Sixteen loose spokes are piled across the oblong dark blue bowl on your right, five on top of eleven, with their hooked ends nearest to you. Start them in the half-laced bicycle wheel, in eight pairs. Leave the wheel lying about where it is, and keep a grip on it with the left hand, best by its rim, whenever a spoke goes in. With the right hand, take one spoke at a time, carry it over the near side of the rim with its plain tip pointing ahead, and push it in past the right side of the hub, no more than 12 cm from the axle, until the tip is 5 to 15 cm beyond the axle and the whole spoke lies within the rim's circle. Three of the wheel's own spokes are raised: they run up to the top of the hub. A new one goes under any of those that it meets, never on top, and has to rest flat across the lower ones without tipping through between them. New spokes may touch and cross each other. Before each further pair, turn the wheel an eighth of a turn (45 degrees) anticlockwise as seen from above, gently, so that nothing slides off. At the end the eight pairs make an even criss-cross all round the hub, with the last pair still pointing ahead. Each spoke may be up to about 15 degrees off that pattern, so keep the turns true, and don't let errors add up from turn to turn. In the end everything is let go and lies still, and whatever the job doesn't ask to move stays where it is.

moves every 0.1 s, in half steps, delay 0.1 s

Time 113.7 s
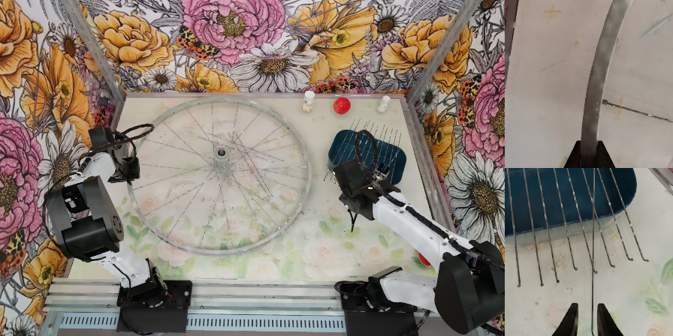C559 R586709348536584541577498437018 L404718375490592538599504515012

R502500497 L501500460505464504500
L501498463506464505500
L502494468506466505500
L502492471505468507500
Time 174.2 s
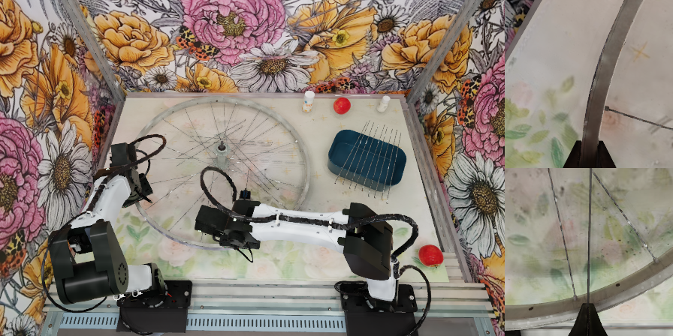C559 R496711320497597522600505492001 L412714353472593525584510553013

R502486507
R501492506
R502500504
R502506504
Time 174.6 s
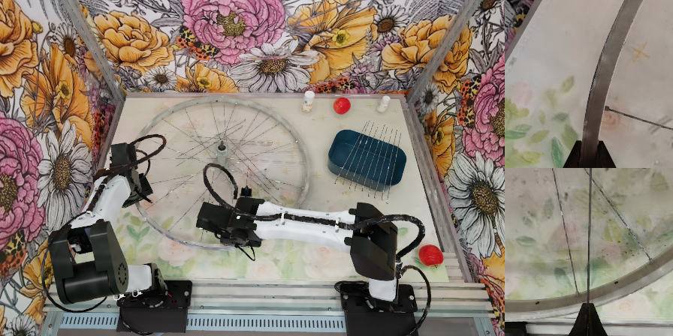C559 R496708321495597523599507492001 L412714353472593525584510553013

R500506503
R502506501
R502506501
R500506500
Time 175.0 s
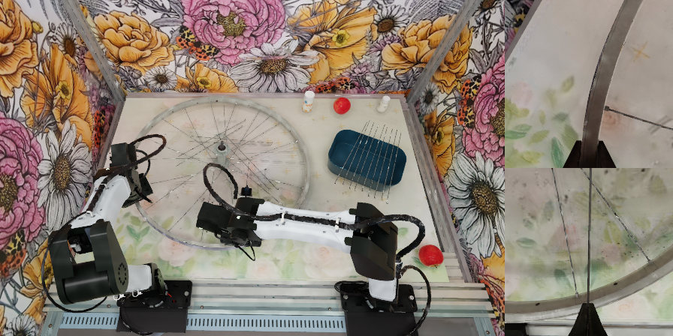C559 R496708321495597524599507492001 L412714353472593525584510553013

R500506500
R501506498
R501506498
R503506500
R503506500
R501504498
hold
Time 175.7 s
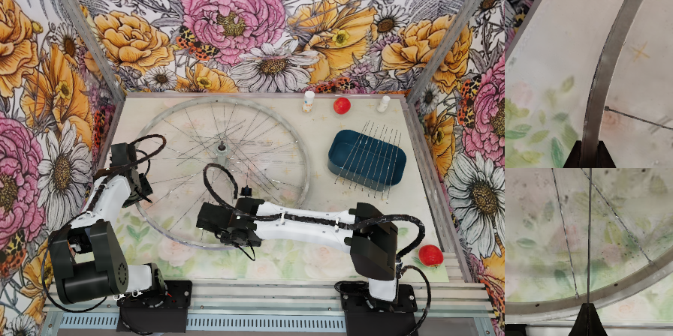C559 R496708321495597524599507492001 L412714353473593525584510553013

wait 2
R502504504
R501504508
R501506521498500499500
R502510532
R500514546
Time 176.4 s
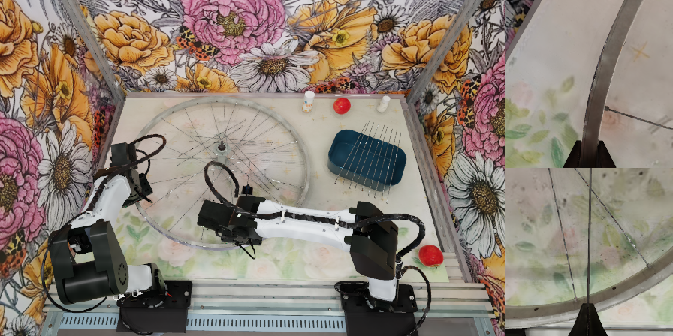C559 R497708323495597524599507491001 L412714353473593525584510553013

R496520553
R492526555503496500500
R488524557504494501500
R483514540505494504500
